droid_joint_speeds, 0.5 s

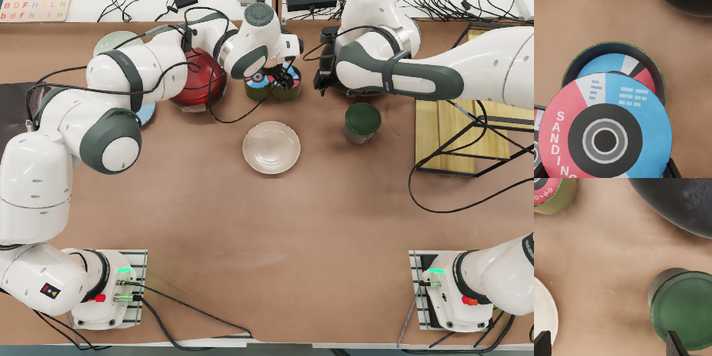R joints 28 15 7 -108 -3 124 30, 509 -173 219, 1 0 -100, 11 -99 0, 89. L joints -28 49 -16 -73 18 133 -10, 619 8 125, 19 -13 -97, -64 -77 -2, 86. Camera -37 23 1038, 32 1 -95, 0 -100 -2

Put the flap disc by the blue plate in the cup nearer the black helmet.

[0.00, 0.00, 0.00, 0.00, 0.00, 0.00, 0.00, 0.00, -0.04, 0.16, 0.01, 0.21, 0.00, -0.05, 0.02, 0.20]
